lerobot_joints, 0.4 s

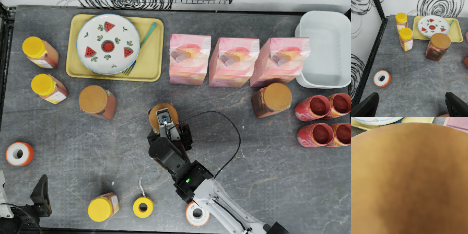R joints 48 114 64 4 20 21, 373 23 43, 68 26 -69, 33 -94 -2, 72. L joints 6 38 51 -52 0 1, 222 326 250, 78 8 -62, 10 -100 0, 90. Camera 277 3 865, 15 -1 -99, 2 -100 1
{"right_j1.pos": 47.5, "right_j2.pos": 114.4, "right_j3.pos": 64.0, "right_j4.pos": 3.9, "right_j5.pos": 19.8, "right_j6.pos": 21.1, "right_grip.pos": 80, "left_j1.pos": 5.5, "left_j2.pos": 38.1, "left_j3.pos": 51.1, "left_j4.pos": -51.7, "left_j5.pos": 0.2, "left_j6.pos": 0.9, "left_grip.pos": 100}

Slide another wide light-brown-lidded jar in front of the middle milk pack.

{"right_j1.pos": 40.3, "right_j2.pos": 108.6, "right_j3.pos": 57.1, "right_j4.pos": 5.9, "right_j5.pos": 17.7, "right_j6.pos": 16.9, "right_grip.pos": 79, "left_j1.pos": 5.5, "left_j2.pos": 38.1, "left_j3.pos": 51.1, "left_j4.pos": -51.7, "left_j5.pos": 0.2, "left_j6.pos": 0.9, "left_grip.pos": 100}
